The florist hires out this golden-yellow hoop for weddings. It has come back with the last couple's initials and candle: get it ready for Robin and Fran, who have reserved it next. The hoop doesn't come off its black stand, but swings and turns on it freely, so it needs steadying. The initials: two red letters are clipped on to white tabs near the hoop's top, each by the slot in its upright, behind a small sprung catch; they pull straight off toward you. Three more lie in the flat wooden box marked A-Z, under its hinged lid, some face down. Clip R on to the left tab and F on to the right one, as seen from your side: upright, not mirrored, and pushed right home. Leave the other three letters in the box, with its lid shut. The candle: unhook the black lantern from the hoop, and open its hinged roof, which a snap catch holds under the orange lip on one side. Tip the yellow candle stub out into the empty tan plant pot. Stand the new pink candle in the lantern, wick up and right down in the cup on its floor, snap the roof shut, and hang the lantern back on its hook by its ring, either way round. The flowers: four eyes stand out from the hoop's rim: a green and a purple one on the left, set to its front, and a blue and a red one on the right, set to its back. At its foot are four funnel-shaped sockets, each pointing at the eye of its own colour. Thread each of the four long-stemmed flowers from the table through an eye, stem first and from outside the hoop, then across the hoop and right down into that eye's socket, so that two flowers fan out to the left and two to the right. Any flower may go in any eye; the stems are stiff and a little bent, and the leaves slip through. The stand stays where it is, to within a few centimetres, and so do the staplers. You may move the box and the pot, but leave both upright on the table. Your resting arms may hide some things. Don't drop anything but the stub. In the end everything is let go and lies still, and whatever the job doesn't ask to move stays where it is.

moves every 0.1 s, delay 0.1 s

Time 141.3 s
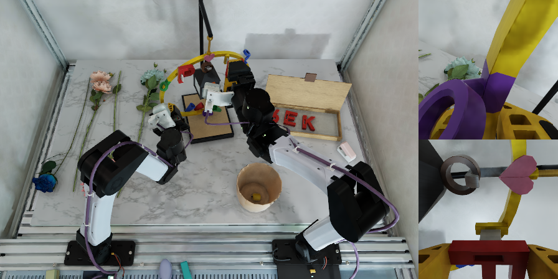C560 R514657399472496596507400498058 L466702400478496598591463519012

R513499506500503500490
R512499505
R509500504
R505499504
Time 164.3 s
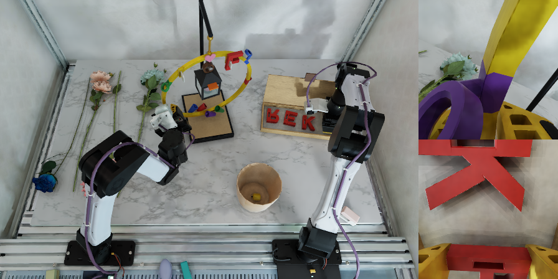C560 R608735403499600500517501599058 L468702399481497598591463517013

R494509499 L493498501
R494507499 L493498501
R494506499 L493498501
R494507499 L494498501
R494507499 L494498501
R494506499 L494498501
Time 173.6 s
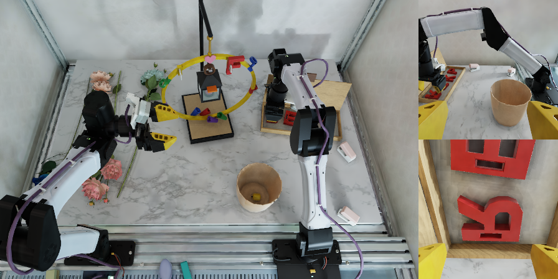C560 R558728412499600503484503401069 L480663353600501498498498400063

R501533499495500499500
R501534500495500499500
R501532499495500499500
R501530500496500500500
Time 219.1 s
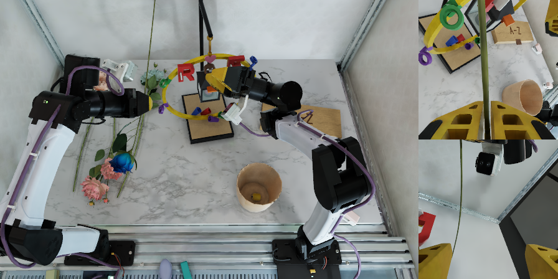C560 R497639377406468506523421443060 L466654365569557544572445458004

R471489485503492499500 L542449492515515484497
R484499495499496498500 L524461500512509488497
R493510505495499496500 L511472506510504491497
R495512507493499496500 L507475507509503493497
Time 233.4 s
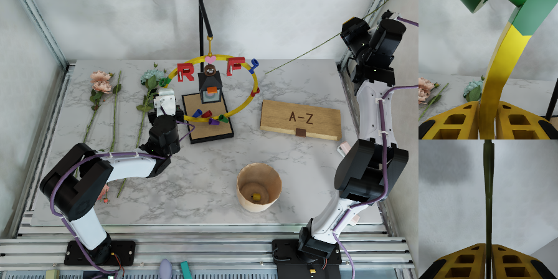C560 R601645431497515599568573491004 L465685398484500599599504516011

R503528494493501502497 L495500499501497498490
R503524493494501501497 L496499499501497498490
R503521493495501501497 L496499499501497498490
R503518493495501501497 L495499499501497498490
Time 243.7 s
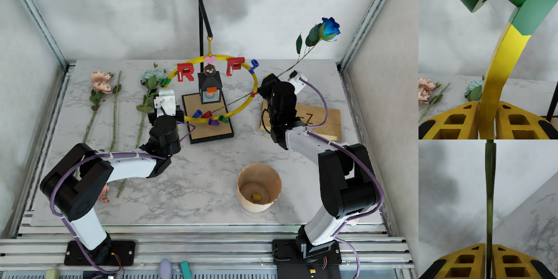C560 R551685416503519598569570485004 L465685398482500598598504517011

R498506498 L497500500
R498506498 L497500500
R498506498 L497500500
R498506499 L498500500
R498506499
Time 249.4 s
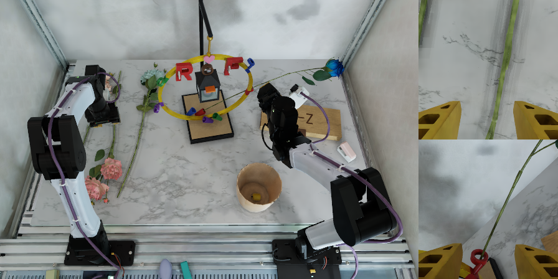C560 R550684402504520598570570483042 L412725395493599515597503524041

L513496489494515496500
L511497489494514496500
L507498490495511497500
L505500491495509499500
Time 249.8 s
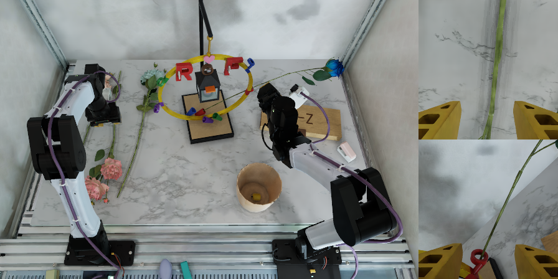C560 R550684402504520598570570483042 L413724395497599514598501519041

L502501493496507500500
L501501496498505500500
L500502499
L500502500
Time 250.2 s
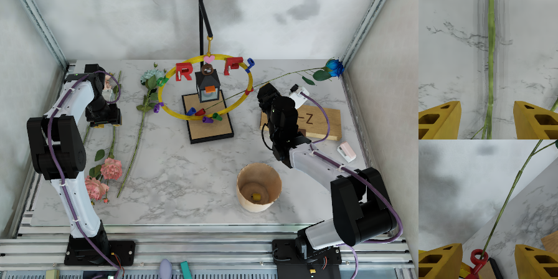C560 R550684402504520598570570483042 L414724392499600510599500511041

L500502500
L500502500
L500502501
L499502500
hold
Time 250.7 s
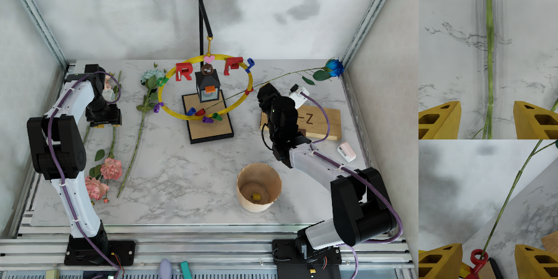C560 R550684402504520598570570483042 L414724392499600510599500510041

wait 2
L500503501
L500506501499499501500
L500508501
L500510501498499500496
L501510501498499500500
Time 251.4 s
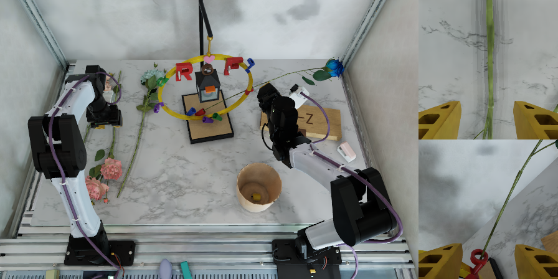C560 R550684402504520598570570483042 L414725392500600508599500510041

L501508502
L501507502499498501500
L501507503
L501507503499498501500
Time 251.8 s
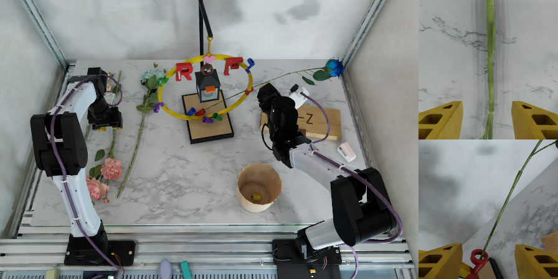C560 R550684402504520598570570483042 L414728391500600505599500510038

L501508503499498501495
L500508504499498501495
L500506504
L500505505500498501500
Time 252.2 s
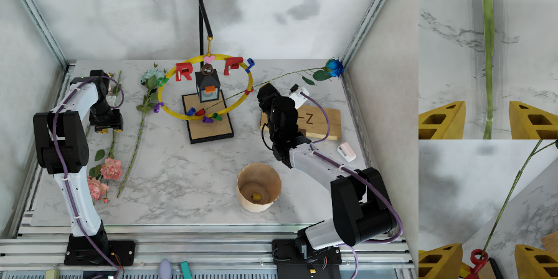C560 R550684402504520598570570483042 L415732391500600502599500510033

L500505506
L500505506
L500505506500498501500
L500505507
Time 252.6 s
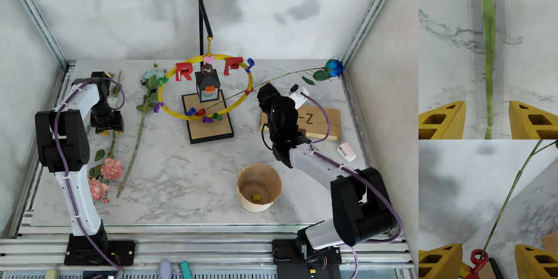C560 R550684402504520598570570483042 L415734390500600500599500511033

L500505507
L500505506500498501500
L500505506
L500504506
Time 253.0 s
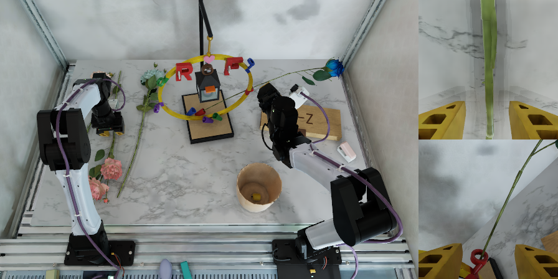C560 R550684402504520598570570483042 L415736390500600498599500511033

L500505506500498501500
L500506506
L500505506
L500504504
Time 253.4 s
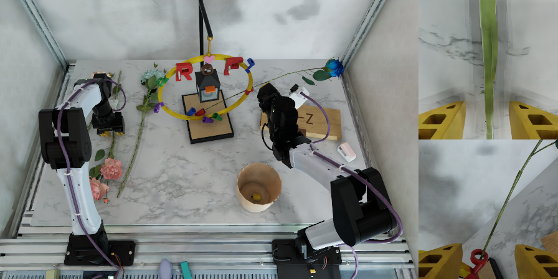C560 R550684402504520598570570483042 L415737391500600497599500511033

L500504504
L500504504
L500504504
L500504504
L500500500500500500500
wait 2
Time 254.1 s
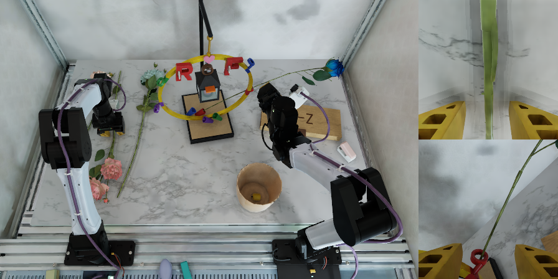C560 R550684402504520598570570483042 L415737391500600497599500512033

hold
L500500500500500500467
L500500500500500500467
L500500499500500500488
hold
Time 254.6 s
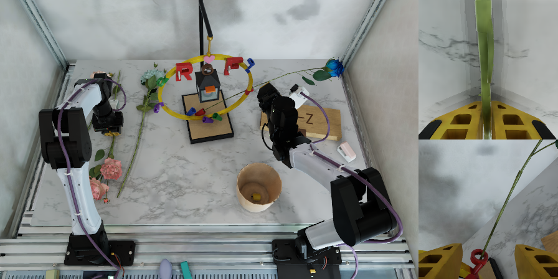C560 R550684402504520598570570483042 L415737391500600497599500512004

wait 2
L500490492497500500496
L501479485493500500496
L500465492497500500496
L500453500501500500496
L500462499
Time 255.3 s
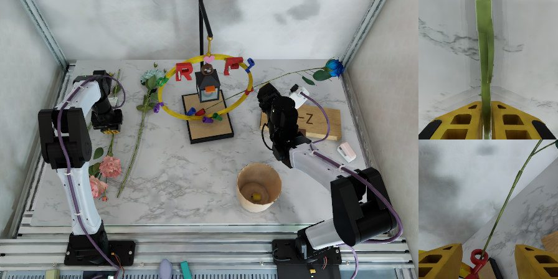C560 R550684402504520598570570483042 L415734391500600496599500512004

L500472494
L500481488
L500483488
L500483490
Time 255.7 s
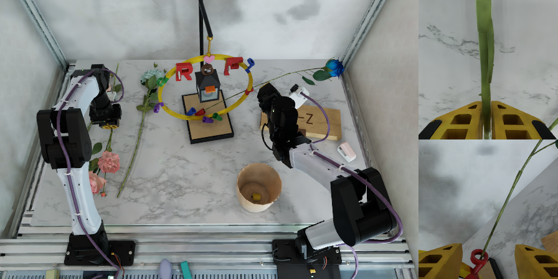C560 R550684402504520598570570483042 L415729394500600498599500512004

L500483491
L500483493
L500484496
L500487499
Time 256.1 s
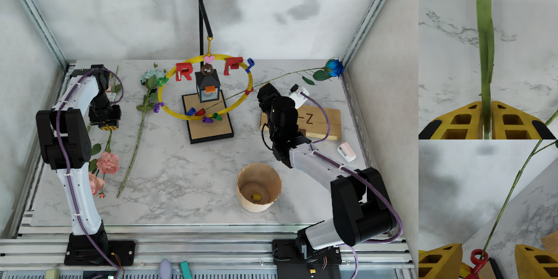C560 R550684402504520598570570483042 L415728391500600496599500512004

L500493501
hold
L500502501
L500502501
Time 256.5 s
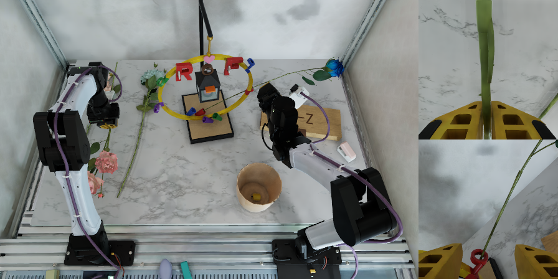C560 R550684402504520598570570483042 L415724391500600497599500512004

L500502501
L500502501
L500502501
L500502501
L500502501
L500502501
L500502501
L500502501
L500502501
L500502501
L500502501
L500502501
L518481489499497493496
L535461477498493485496
R494479484506487484500 L547442471500492481496
R488458468512474467500 L552428468503493479496
R489442450520470459506 L553425469506494479496
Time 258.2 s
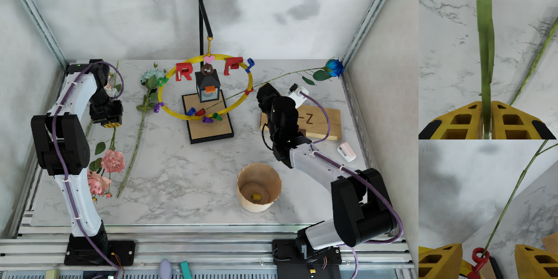C560 R550683402502520598571568485042 L421719388509600498598492516004

R493438441524471458506 L552429470506495478496
R494452439525475459506 L552433471506496478496
R491465439525477459500 L551435472507497477496
R487474437525479460500 L551434472508498476496
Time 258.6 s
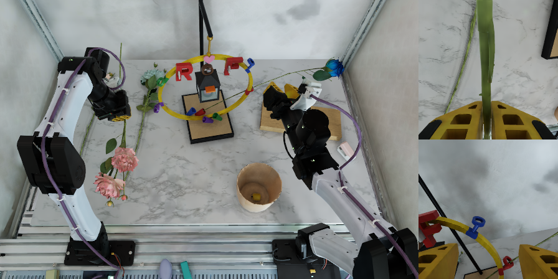C560 R547655383475493597590535526050 L438694381529595510593469518004

R485475436527480461500 L551432472509500475496
R483474434529481463506 L551431471510501475496
R482477433530482464506 L551430471510503474496
R479480431531483465506 L550430469510504473496
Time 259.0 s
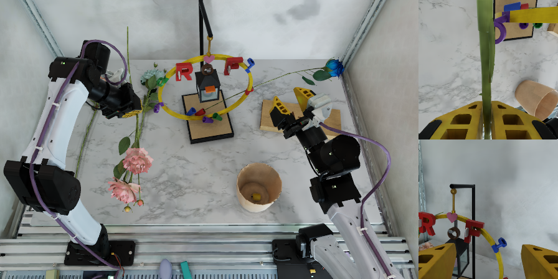C560 R545639361453474584588491547054 L453675373548585520585449513004

R477481430532484466500 L548430468510506473496
R476480428534484467500 L547430467509507472496
R476477426535484468500 L547427467510509472496
R477476423537483469500 L546427465508510472496
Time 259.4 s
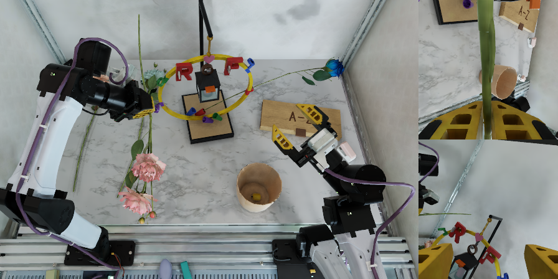C560 R539628337430464562570448549058 L466656361567571523571430505004

R477477419538482469500 L545427462506511472496
R480486431535484469500 L544428459503513472496
R483494444531487469500 L543429456500514472496
R489502476522496475500 L545432454496517473496
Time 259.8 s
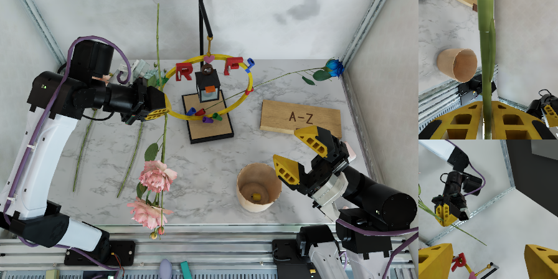C560 R533617313412467534542414528058 L480639349584553516554416497004

R493505501515503481500 L546434452493519474496
R492506511507504486500 L549440452489522476496
R489507512501504488500 L552447454486524479496
R488507513498505492500 L557459459482526483496
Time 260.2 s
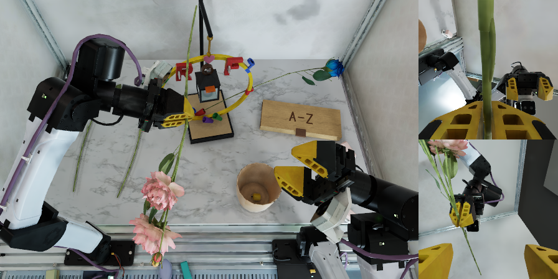C560 R530612304405477522525403506058 L494622332594534495534406498004

R489510520497510493500 L561470464480527487496
R484518521495508493500 L563486466482526492496
R477518513494502492500 L563496467484525495496
R481516511495502493500 L542495478491517495496
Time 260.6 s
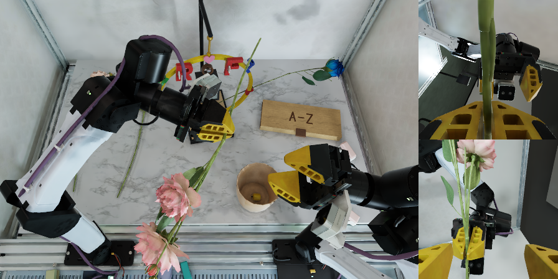C560 R525610299403479511522403507058 L513618319590523464529405512004

R491511515497507495500 L521491490496510494496
R499507519499511497500 L505485498501504493496
R501505514499508498500 L501483500503503492496
R501504511499507498500 L501485500503502493496
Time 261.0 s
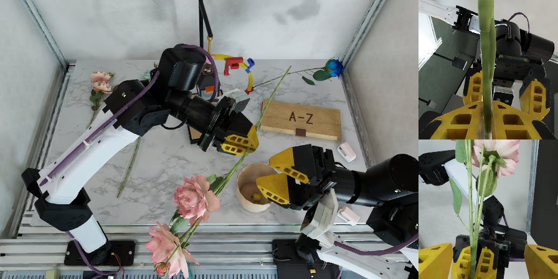C560 R521613300402483509518402510058 L521620314586520453531407517004

R500504510499506498500 L502488501503502493496
R500504507500504498500 L502491502503502495496
R500503505 L502494502502501496496
R499502502 L502498503
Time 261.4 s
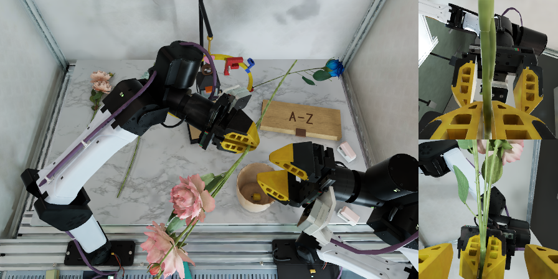C560 R522613302402484515517402510058 L521616314586517452527405515004

L502502503
L502505503
L502506502
L501506502
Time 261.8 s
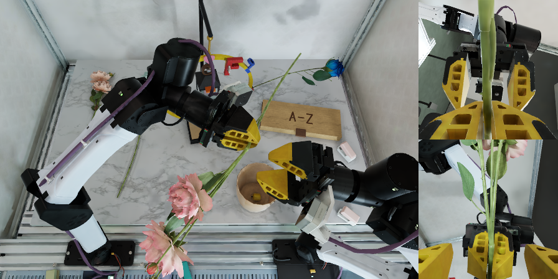C560 R522614303402485516517402510058 L521615314586515451524404513004

L501506501
R500499498 L501504501
L500502500
hold
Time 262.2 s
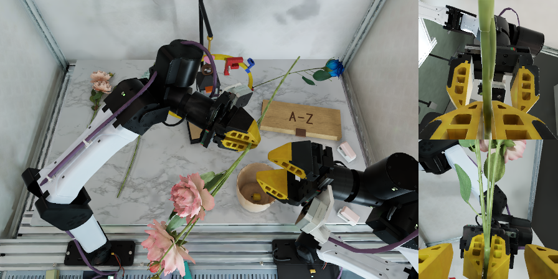C560 R522614303402485516517402510058 L522616314586516451525404514004

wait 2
R491497504501501501494
R482494508503502501494
R476494510503502501491
R476493513503504502494
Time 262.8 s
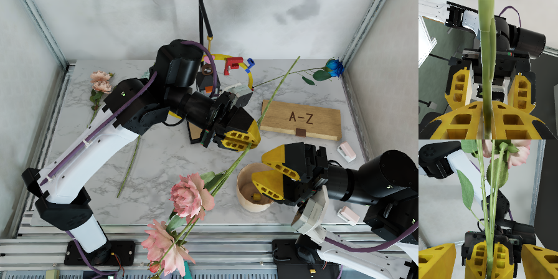C560 R518614302402487513515402510052 L522616314586516451525404514004

R481490511503504503500
R486486507504503505500
R489485503503502505500
R489485500503500505500
